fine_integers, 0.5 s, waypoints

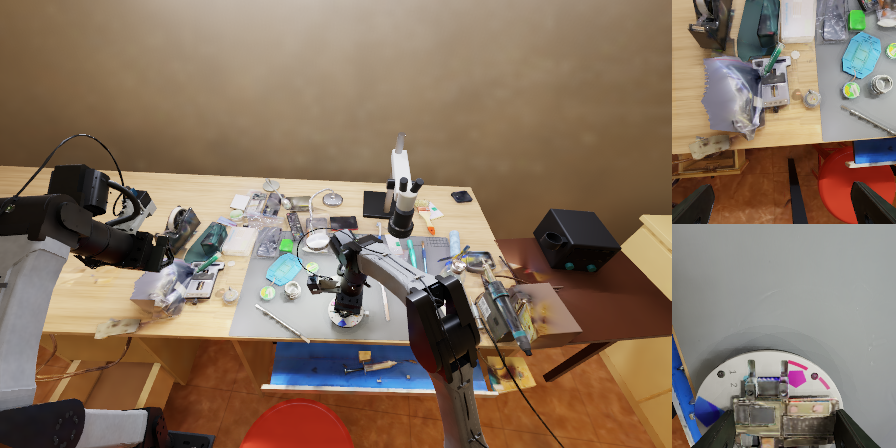R 365 -54 45, 0 13 -99, 100 -3 0, 64. L 276 358 304, 45 0 -89, 0 -100 0, 92. Camera -73 -43 798, 70 4 -71, 9 -100 3
36452,-5387,4464,-21835,-21249,-1372,6418,27591,35807,30425,-30552,-50,-7297,9220

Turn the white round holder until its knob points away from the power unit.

36519,-5301,5087,-21829,-21249,-1600,5958,27592,35805,30442,-30552,-52,-7307,9220
